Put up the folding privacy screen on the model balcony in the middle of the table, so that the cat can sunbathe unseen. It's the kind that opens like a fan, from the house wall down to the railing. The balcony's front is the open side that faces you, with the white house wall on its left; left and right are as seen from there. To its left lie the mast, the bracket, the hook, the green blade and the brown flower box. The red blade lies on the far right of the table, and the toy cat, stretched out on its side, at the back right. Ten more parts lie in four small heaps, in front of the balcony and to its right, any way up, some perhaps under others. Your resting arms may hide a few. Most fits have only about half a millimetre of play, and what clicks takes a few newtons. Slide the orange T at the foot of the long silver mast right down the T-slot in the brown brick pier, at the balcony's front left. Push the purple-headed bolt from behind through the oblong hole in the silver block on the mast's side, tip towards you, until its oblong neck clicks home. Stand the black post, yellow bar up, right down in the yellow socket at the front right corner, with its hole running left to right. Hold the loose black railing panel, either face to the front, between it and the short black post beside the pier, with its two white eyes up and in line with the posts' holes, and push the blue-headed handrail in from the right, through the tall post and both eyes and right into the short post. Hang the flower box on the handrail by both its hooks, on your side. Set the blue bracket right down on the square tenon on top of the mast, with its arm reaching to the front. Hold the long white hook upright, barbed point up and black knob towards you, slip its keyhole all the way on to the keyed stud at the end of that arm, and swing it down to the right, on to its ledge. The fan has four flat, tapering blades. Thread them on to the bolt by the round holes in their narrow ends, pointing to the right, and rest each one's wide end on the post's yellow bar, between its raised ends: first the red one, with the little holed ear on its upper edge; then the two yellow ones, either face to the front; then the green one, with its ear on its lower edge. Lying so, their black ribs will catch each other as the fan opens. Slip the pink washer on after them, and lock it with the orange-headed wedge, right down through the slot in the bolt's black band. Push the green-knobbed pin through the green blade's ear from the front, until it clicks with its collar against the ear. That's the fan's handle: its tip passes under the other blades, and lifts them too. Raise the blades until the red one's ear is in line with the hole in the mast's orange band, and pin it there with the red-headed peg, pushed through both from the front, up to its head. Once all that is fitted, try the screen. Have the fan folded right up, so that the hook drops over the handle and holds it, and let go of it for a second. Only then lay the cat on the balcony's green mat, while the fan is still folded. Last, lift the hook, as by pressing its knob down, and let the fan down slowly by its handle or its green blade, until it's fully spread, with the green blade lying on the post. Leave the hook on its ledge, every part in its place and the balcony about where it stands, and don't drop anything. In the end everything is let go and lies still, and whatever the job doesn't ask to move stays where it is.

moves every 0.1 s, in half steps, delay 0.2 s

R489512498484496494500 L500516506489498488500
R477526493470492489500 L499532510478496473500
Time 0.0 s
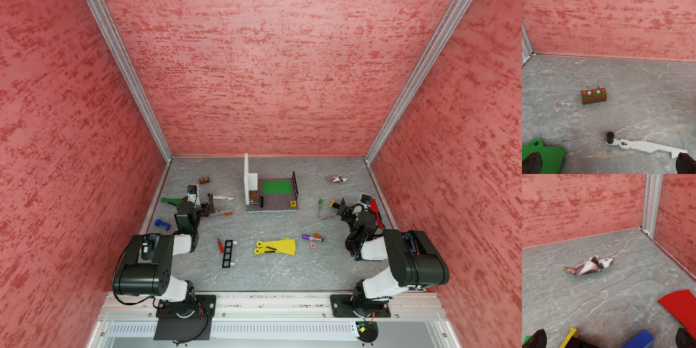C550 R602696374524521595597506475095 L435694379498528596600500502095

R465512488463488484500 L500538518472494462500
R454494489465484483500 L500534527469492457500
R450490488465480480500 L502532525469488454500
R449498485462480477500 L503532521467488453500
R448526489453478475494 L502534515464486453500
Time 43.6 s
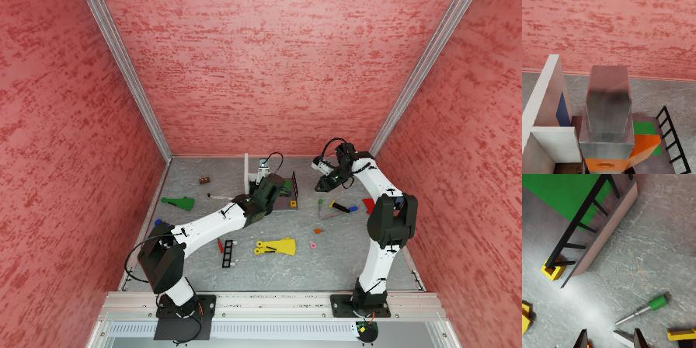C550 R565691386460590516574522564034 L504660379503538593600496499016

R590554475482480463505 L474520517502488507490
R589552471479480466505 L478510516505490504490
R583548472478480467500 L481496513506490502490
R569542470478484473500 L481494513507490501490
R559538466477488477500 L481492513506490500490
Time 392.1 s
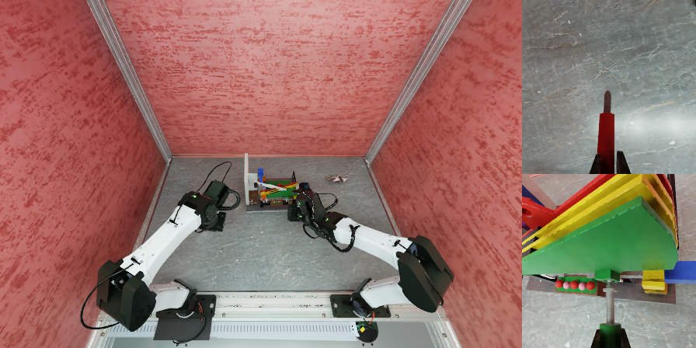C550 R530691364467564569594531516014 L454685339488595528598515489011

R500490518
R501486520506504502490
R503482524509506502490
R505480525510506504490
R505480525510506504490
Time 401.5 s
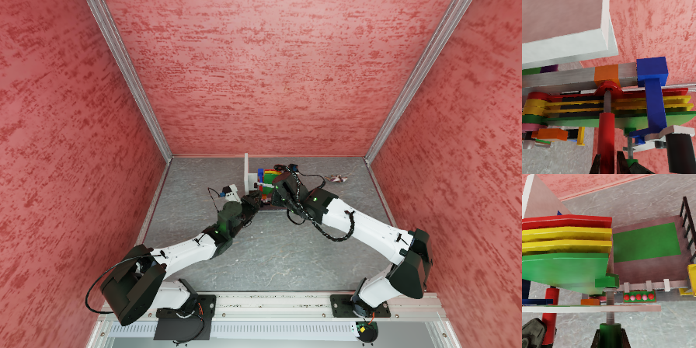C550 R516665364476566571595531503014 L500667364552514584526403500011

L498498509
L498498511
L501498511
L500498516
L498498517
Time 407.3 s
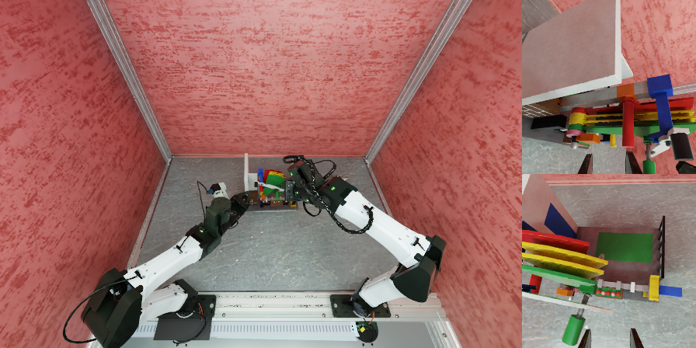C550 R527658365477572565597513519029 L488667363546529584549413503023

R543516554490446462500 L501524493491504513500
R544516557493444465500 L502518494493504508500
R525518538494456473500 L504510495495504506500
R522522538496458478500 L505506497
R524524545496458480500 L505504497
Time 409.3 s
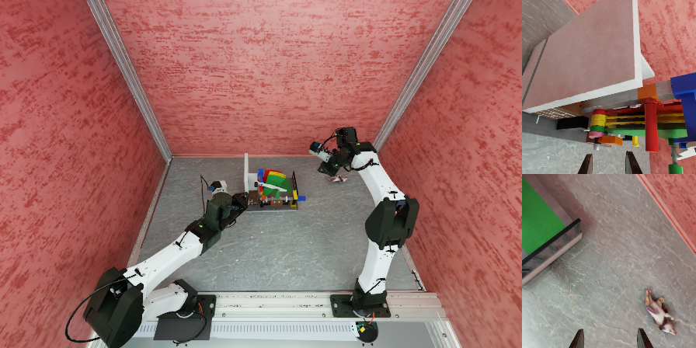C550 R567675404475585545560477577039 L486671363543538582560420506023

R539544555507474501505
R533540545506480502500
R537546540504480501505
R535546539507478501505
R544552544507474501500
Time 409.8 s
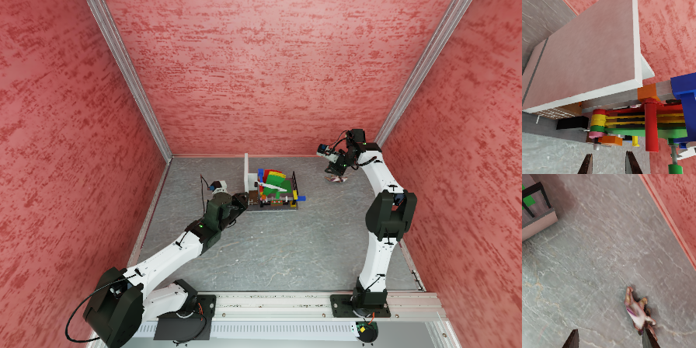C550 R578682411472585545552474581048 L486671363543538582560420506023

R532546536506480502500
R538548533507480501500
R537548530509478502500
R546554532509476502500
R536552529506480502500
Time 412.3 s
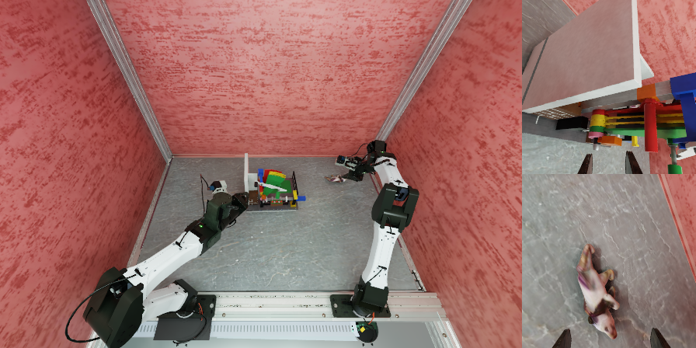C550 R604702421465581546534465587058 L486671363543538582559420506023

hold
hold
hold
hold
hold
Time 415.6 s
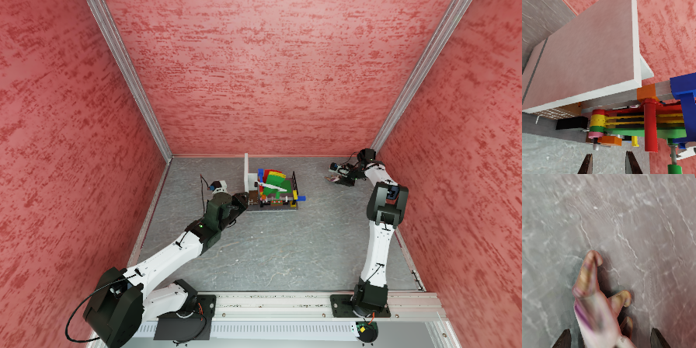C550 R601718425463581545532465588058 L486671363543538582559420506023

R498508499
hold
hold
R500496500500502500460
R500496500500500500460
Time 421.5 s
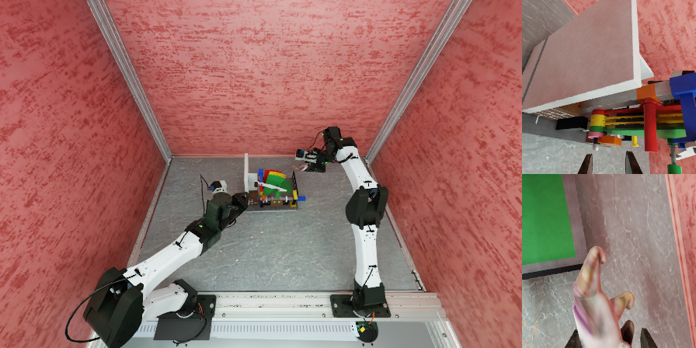C550 R552687416455584532513471595044 L486670363543538582559420506024

R443446493513494503490
R442442497517496504490
R433442497520494504490
R442446503519494503490
R438472499517494504490
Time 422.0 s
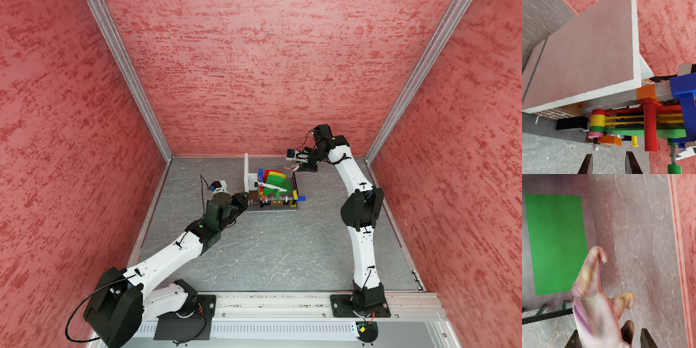C550 R540681411454583530507470595044 L486670363543538582559420506024

R439494497514494505490
R436514494512494505490
R442526497512494505490
R452536498512496505490
R466542497513498503490
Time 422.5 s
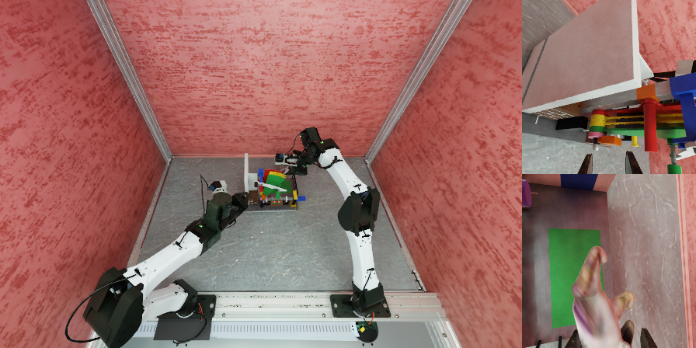C550 R527683406451583528501468595044 L486670363543538582559420506024

R471542509514500505490
R471536518516500506490
R471528525516502506490
R479508527516502506490
R479506530514502505490
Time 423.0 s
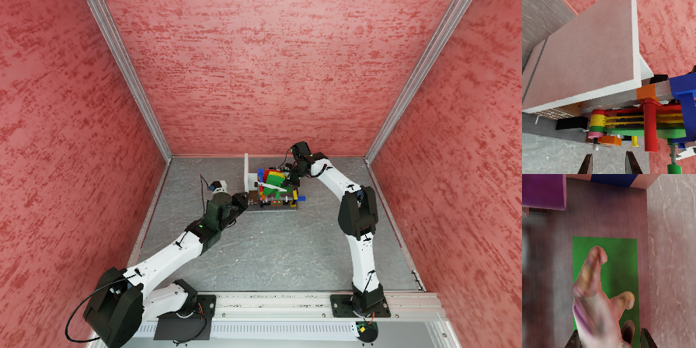C550 R522698400452584524497471596044 L486670363543538582559420506024

R481508528513502506490
R483518525510502504490
R484526521506500502490
R484524521506500502490
R486524519
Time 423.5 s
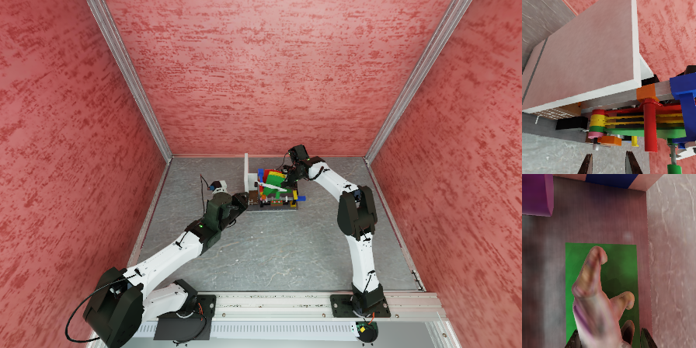C550 R520700401451583527498468595044 L486670363543538582559420506024

R488532516
R491540513
R492544512500502500490
R492540515
R491532516
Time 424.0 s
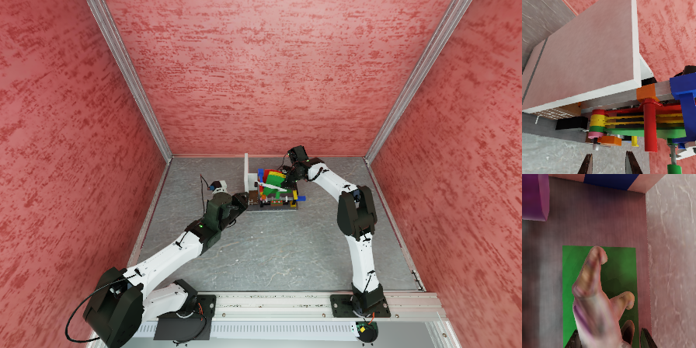C550 R519701401450582527498467594044 L486670363543538582559420506024

R492532515
R492532515
R492530515
R492530515
R492530515
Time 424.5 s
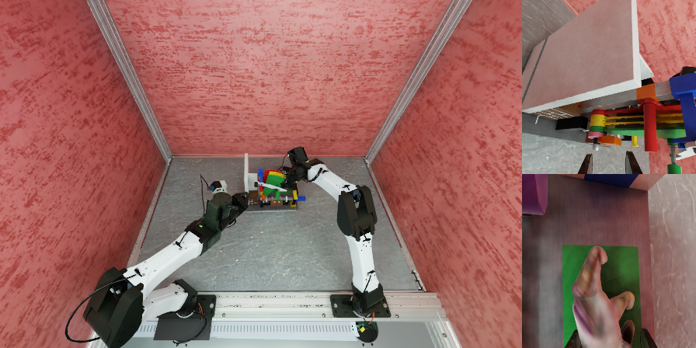C550 R519702402450582528498467594044 L486670363543538582559420506024

R494526510
R496514507
R498500506
hold
hold
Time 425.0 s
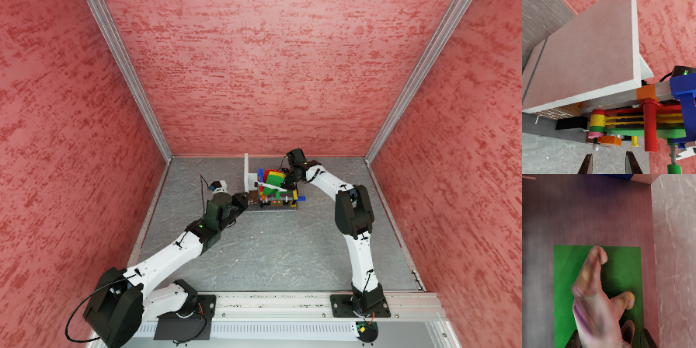C550 R518705403450582529499466594044 L486670363543538582559420506024

hold
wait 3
R500498500498500499514 L498488487499484489500
R500498500498500499509 L497474473499470480500
R501500496497498500508 L504460453500466473500
R501502490496498499500 L500460445498464469500
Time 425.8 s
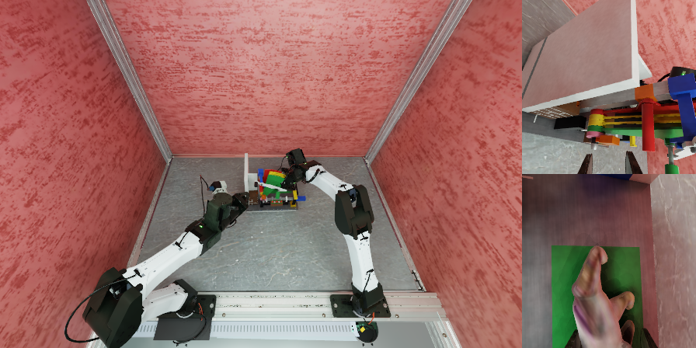C550 R518706403450582529499466594054 L488668361543535583555417507024

R502502489496496499500 L494472452497466473500
R515470492 L492466464497466470500
R530436497499494502500 L491458474499466465500
R542410507500502503500 L497454492500468463492
R552400511500512503500 L499454510500470463492
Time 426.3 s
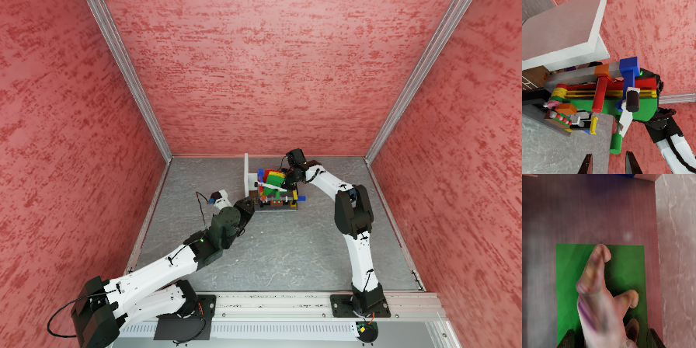C550 R519705403451583527498468595053 L493658351539525589537408510024

R546422505499512502500 L496468517500474473495
R542416497497520503500 L496470539500476473492
R541402493499528504500 L495468557501474472492
R530404484498538506500 L504470572502478473488
R521408479498544509500 L508476579504480474492
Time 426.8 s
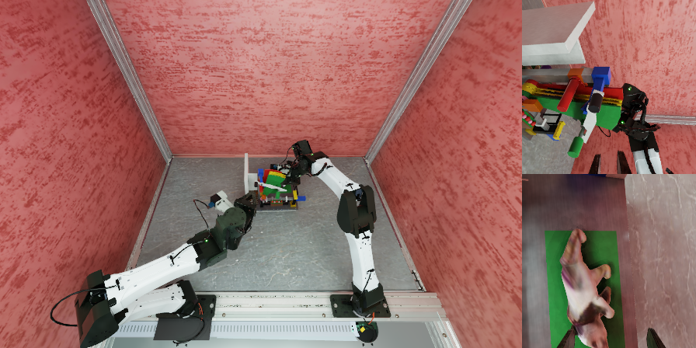C550 R524696405453583528504470595053 L494649353531517593515402513010

R524420476495550509500 L506512563500486484500
R529436472492554509500 L505542549498492493500
R531446474492556509500 L502540528
R535448475494556510500 L501534514
R535444478496556510500 L500528506
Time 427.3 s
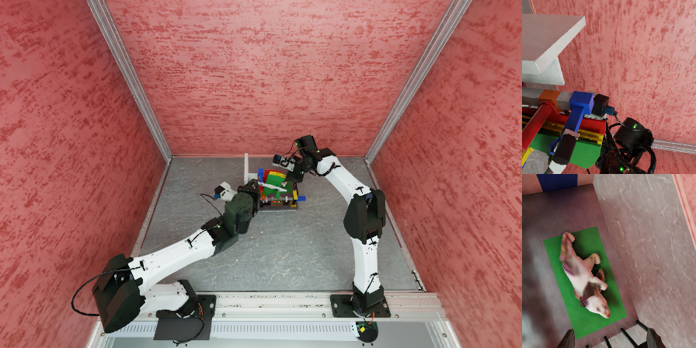C550 R528685402459584536531475592053 L495647365522513597502401512000

R536440481499558513500 L502530504496500505500
R536438481501558514500 L500534503495500506500
R537440479502558515500 L500536503493500508500
R537440479504556517500 L500532503493500508500
R537438479505556518500 L500520503496500505500
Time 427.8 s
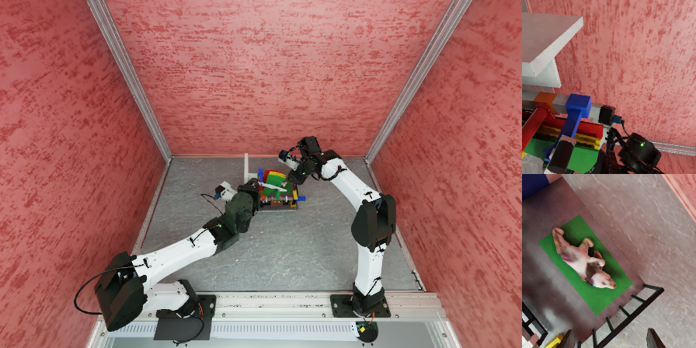C550 R535680397470585544563484576053 L495648366522512597501401512000

R537438479508556518500 L499512502
R537438479508556518500 L499508502
R538438478510556519500 L500504500
R540440479511556520500
R542442476511556520500
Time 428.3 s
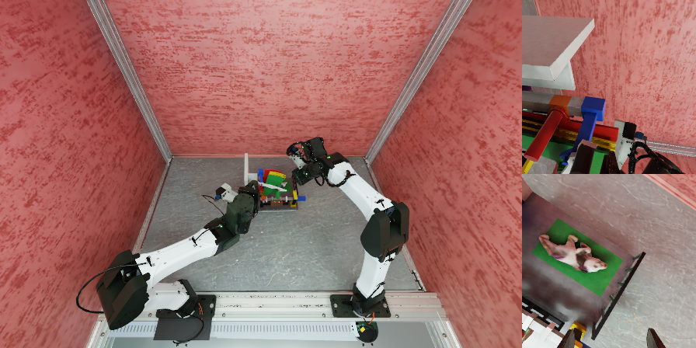C550 R540675392477583550583490554053 L495651366522514597503401513000

R542442476513556522500
R542442476514556523500
R542444476516556524500
R539444473517558526500
R535444472518558529500
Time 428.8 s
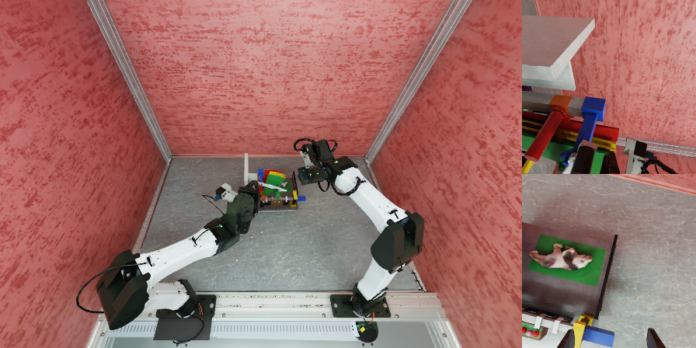C550 R546669387486580558597499525053 L495651366522514597503401513000

R516444458521554531500
R499442446521548534500
R476448439519534530493
R463450442519522527493
R458458445517516523500
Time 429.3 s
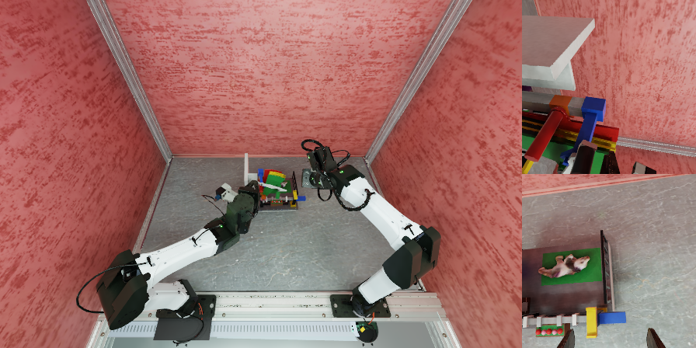C550 R546664378492576565599513497051 L495651366522514597503401513000

R475468462512512516500
R473468464514508515495
R469468460514504515495
R455466448514500515500
R470464461512502513500
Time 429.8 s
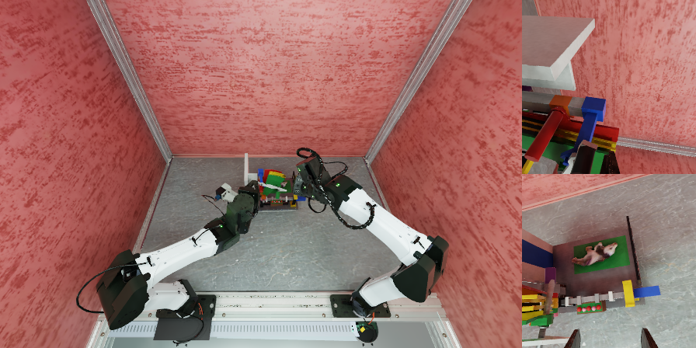C550 R534661367485572568597525494043 L495651366522514597503401514000

R472466465512500513495
R474468466512498513495
R468468461512494513500
R469466462514494515500
R484468478514498512500
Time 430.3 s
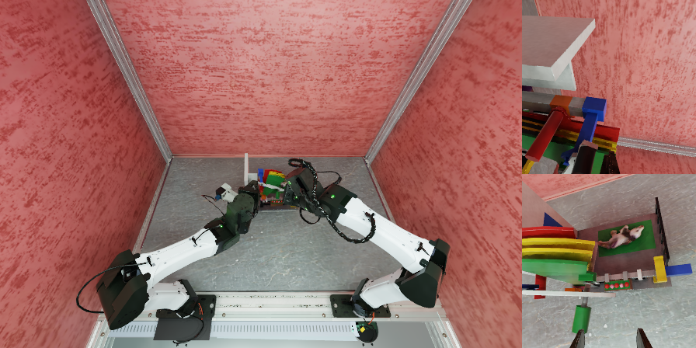C550 R524659358477570568595531501038 L495651366522514597503401514000

R498480499512502508500
R508488512510506504500
R510496516509506502500
R510498519507506501500
R510502519507506501500
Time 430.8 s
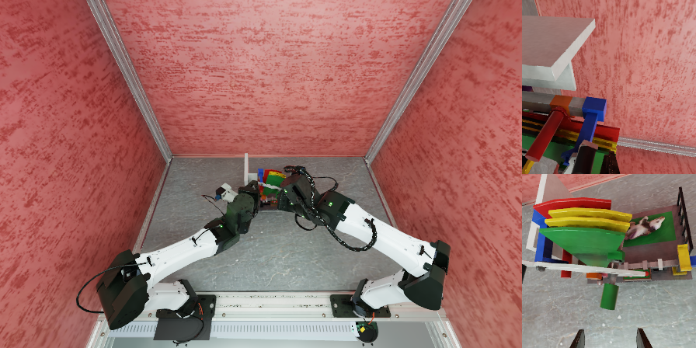C550 R519659354471568568594534505038 L495651366522514597503401514000

R507506519506506500500
R509510521506506500500
R509510524504506498500
R511504520506506500500
R511498518506506500500
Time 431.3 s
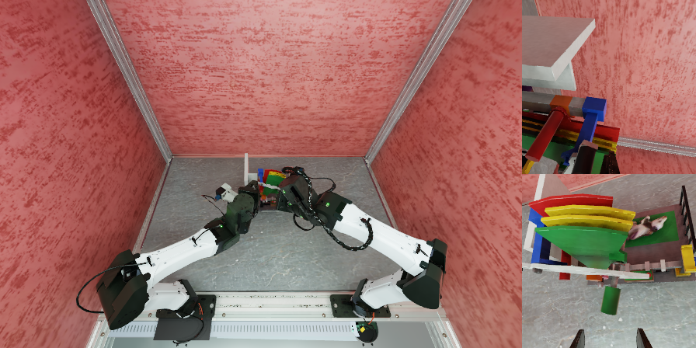C550 R518661355472568568594534505038 L495651366522514597503401514000

R511494512507504501500
R511492512506504500500
R512494511506504500500
R512492511506504500500
R512492511506504500500
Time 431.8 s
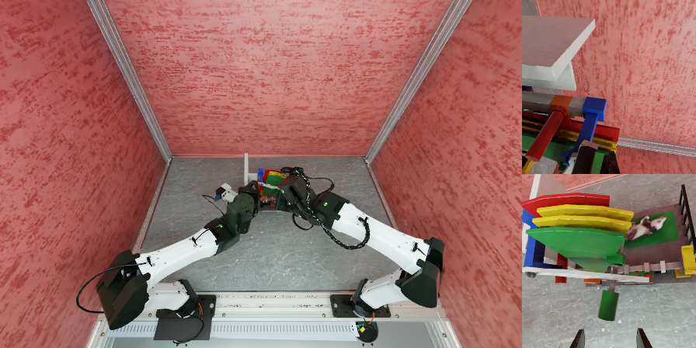C550 R518662356472568568594534505038 L495651366522514597503401514000

R510492506
R507492504
R504492501
R503492500
R503494500
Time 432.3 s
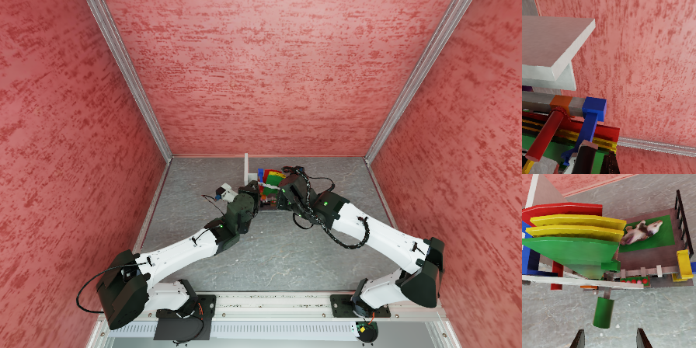C550 R519662358473567569594534503038 L495651366522514597503401514000

R503494497
R501494498
R501496498
hold
hold
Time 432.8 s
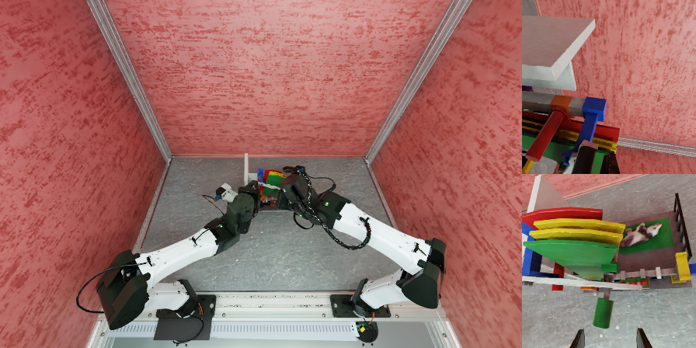C550 R520661358473566570594534504038 L495651366522514597503401514000

hold
R489510506
R481516513
R476522516
R476526516500500500500
R480522511
R486518507
R488516505
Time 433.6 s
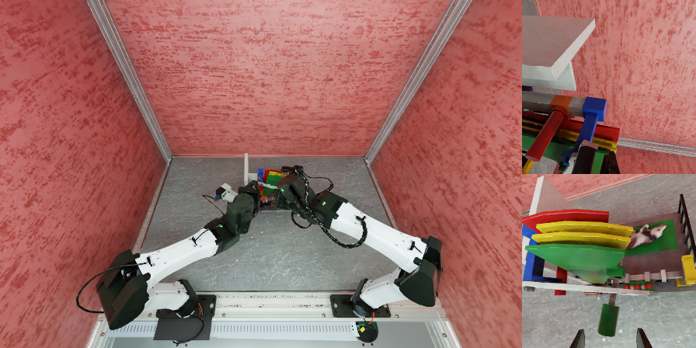C550 R518662359473565571594535504038 L495651366522514597503401514000

R489518504
R489518504
R487518502498498499500
R489518506
R494516510
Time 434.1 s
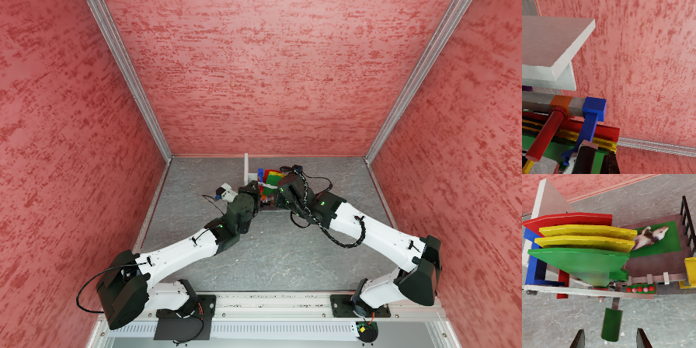C550 R517662360473565571593535504038 L495651366522514597503401514000

R495510512
R495512512
R497514513498500499500
R496516510
R495512506
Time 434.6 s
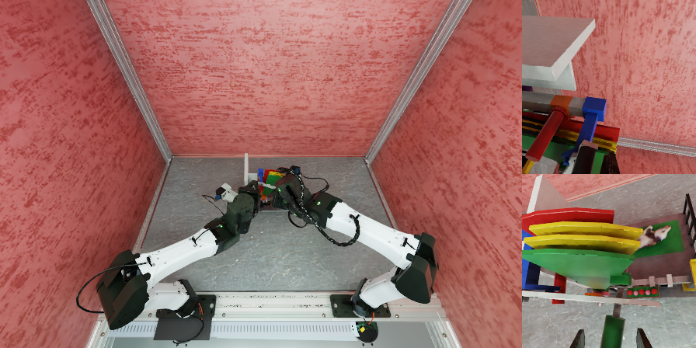C550 R516665362473565571594535504038 L495651366522514597503401514000

R497504503
R499502502499498502462
R499502502497498500462
R499502502497498500484
R497502500497498500485
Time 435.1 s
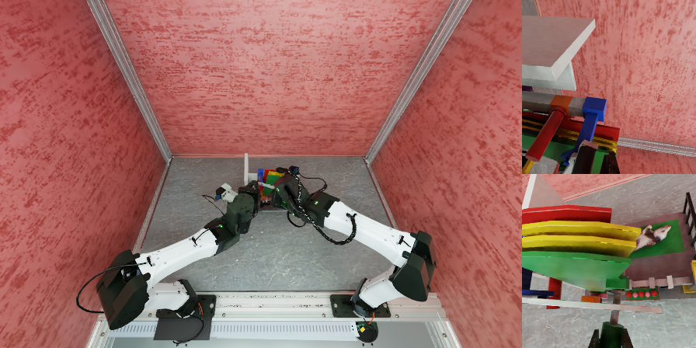C550 R516666362474565571594534503017 L495651366522514597503401514000

R496500499499498502485
R496500499
R496500499
hold
hold
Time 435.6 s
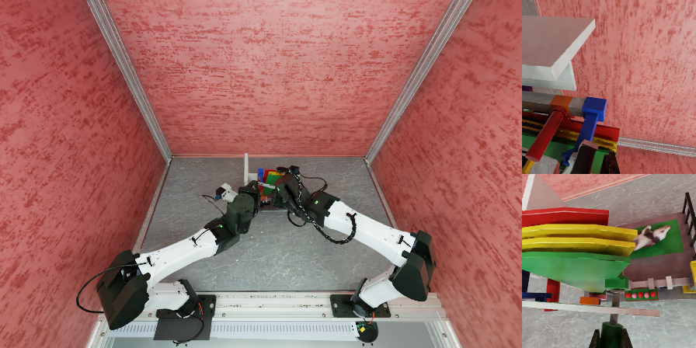C550 R516666363474565571594534503016 L495651366522514597503401514000

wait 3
R506504500498504499490 L500496500
R513506501498508496490 L500494500501500498500
R507496501498504499490 L502502501
R503488500498500499490 L502506501
R500482500500498500490 L502512501
R502482501 L503518503
R506484502 L504524501
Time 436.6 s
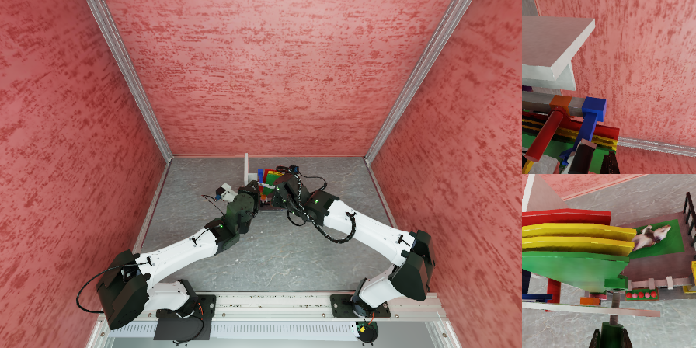C550 R516666363473566570594534503016 L495651366522514597503401513000

R507486504 L506524500499502502500
R509486505 L506520500
R509490508 L504514501
R509492508 L503512500
R509494508 L503512500
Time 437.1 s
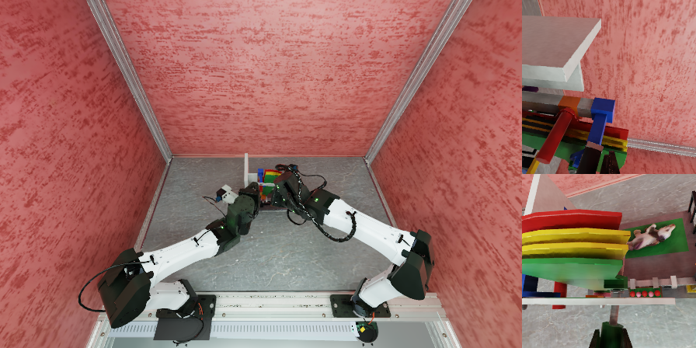C550 R515665363472567569594535505016 L495654366522514597503401514000

R508492507 L503510500
R506492505 L503510500
R506492505 L503510500
R506492505 L503508500
R506492505 L502504501
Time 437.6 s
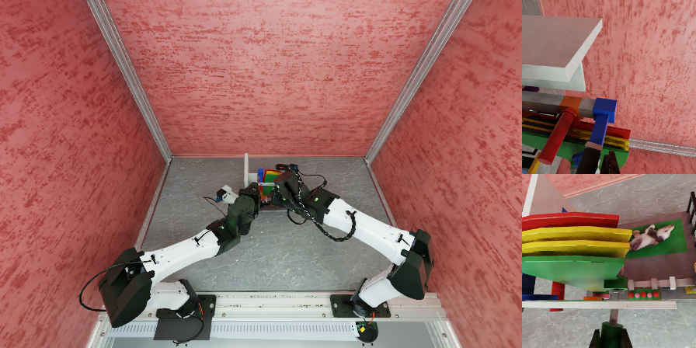C550 R515665363472567569594534505016 L495655366522514597503401514000

R506492505 L500500500
R505492504
R505492504
R505492504
R505492504
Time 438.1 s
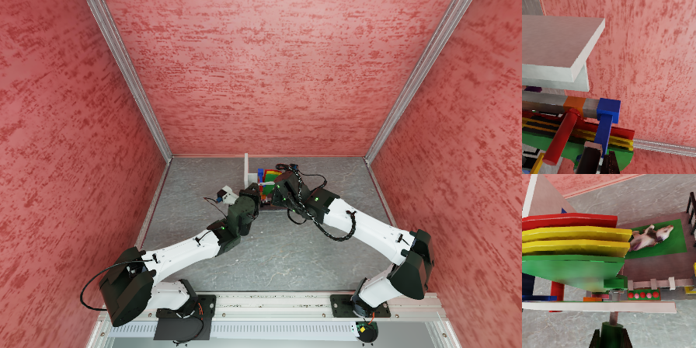C550 R515665363472567569594534504016 L496655366522514597503401514000

R503492503
R503492503
R502492501
R502492501
R502494501
R502494501
R502494501
R502494501
R502494501
R500494500
R500494500
R500494500
R500494500
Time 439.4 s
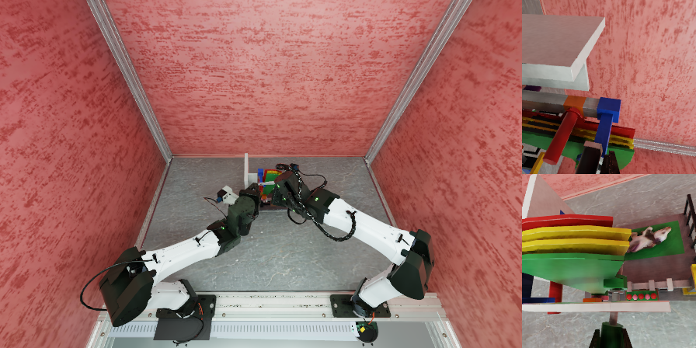C550 R516665364473566570594534504016 L496655366522514596503401514000

R500494500
R503496500502500504490
R508498499503498505490
R514504499
R517510499
R514510499
R513510501
R516512500
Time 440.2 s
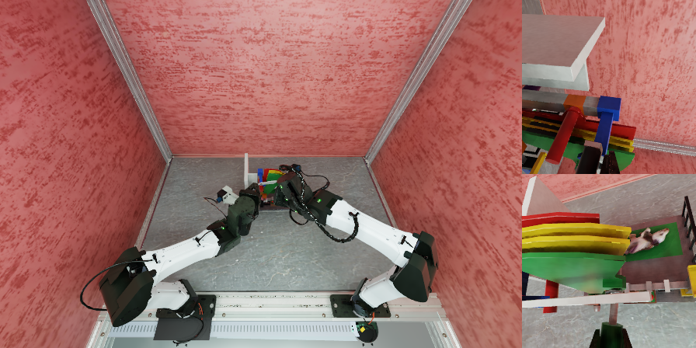C550 R517666364472565571594535504016 L496655366522514596503401514000

R516512500
R516512500
R516514500
R516514500
R517516499
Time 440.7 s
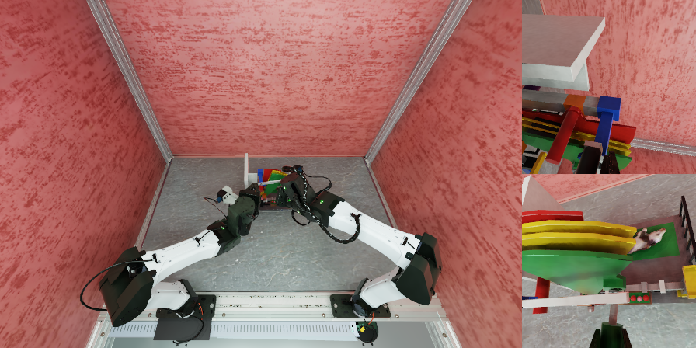C550 R519667364472565571593535505016 L496655366522514596503401514000

R517516499
R516516500
R517518502
R517518502
R517518499
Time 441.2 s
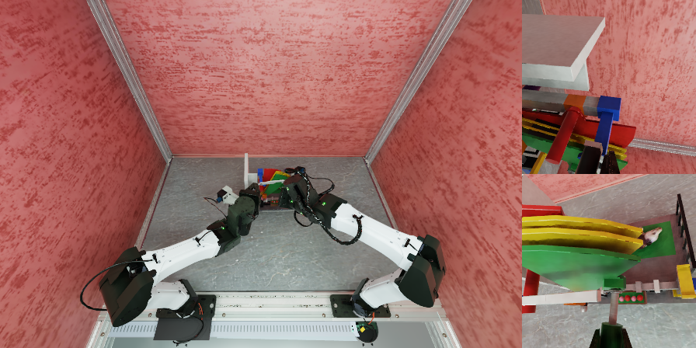C550 R521669364471565571593536505016 L496655366522514596503401514000

R517520499 L500502500
R518522500 L500504500
R518522500 L500504500499500502500
R516520500 L500496500
R513518501 L500488500
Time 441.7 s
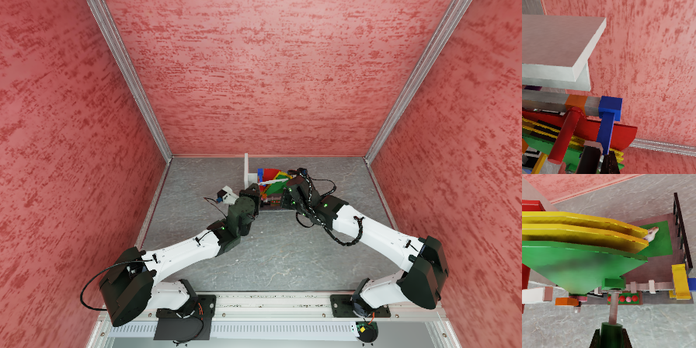C550 R523671364471564571593536506016 L496656366522515596504401514000

R514518499 L500480500501500498500
R514520499 L500472500
R515520498 L502466501504500495500
R515522498 L502462501505500494500
R515520498 L503460503505500494500
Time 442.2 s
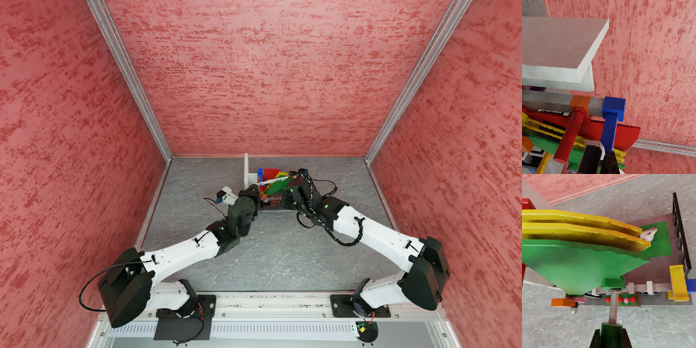C550 R524671365470564571593537506016 L495656366522516596505401515000

R517524499 L503462503504500495500
R518528497 L503462503
R518530497 L503464503
R518532497 L503464503
R517532499 L503464503
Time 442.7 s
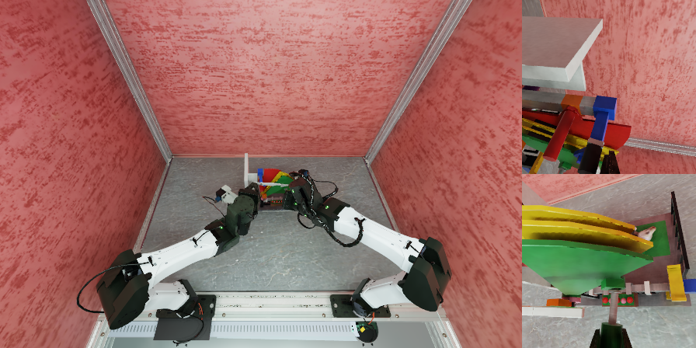C550 R525673365470563571593537506016 L495654366522515596504401515000

R517532499 L503466503
R517532496497502497490 L503474503
R517534496 L505480504
R517534496 L505482504
R517536496 L505482504
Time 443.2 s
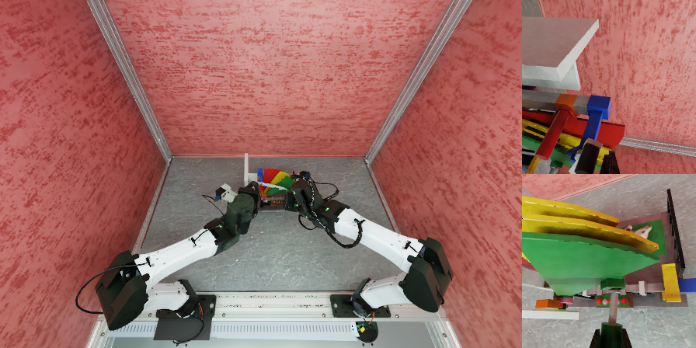C550 R526675365470563572593537506016 L495652366522516596504401515000

R517540496 L505482504
R515538495 L505482504
R514540496495500496490 L505482504
R512540495494500495490 L505482504
R512542495494500495490 L505484504
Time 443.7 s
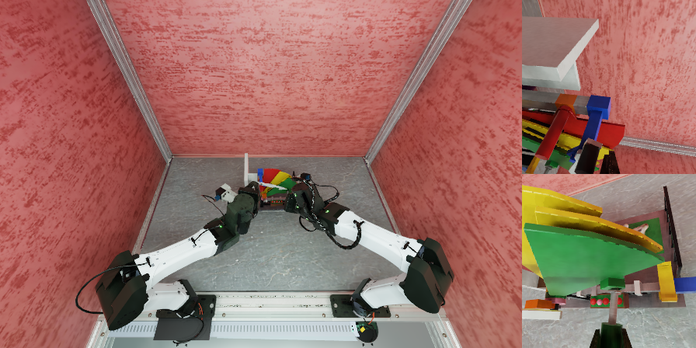C550 R527678366471562573593537506016 L495652366522515596504401515000

R512546495491500495490 L505490504
R511548494491500495490 L503496503
R511550494491500495490
R511554494491500495490
R511552494491500495490
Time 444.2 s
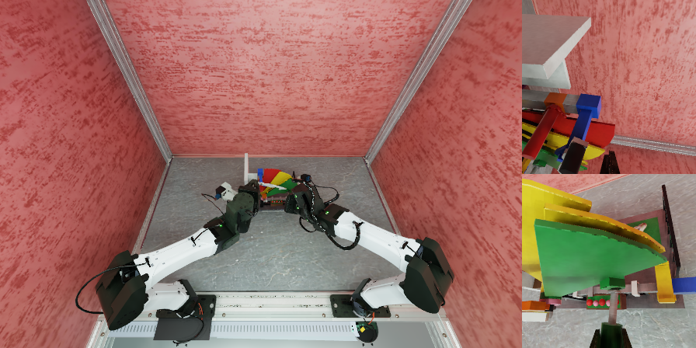C550 R527679366471562573593537506016 L495650366522513597503401513000

R511554494491500495490
R511556494490500494490
R511556494490500494490
R508558494490500494490
R508562494490500494490
